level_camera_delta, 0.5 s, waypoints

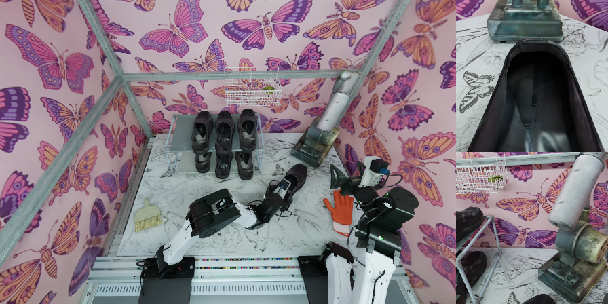R 386 517 364, -11 4 99, 99 3 11, 92. L 248 789 422, 62 27 74, 77 -1 -64, 69. Camera 868, -1 77 64, 100 1 0

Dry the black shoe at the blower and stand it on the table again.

R500500500500500500501 L493524498495500507524
